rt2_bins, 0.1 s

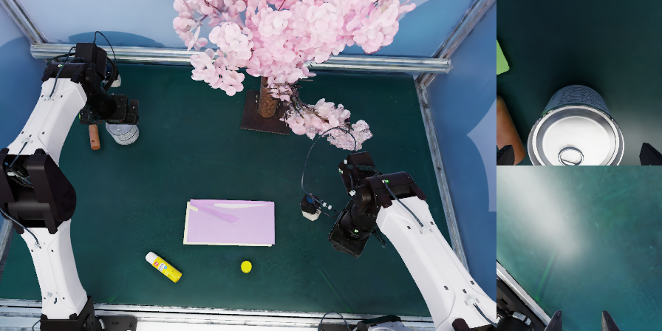R 202 -243 111, -12 6 -99, 84 -52 -13, 31. L 509 319 78, 22 1 -98, 4 -100 0, 94. Camera 41 -32 843, 42 0 -91, 4 -100 2

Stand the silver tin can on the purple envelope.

0 128 128 128 128 128 128 173 128 128 119 128 128 128 0
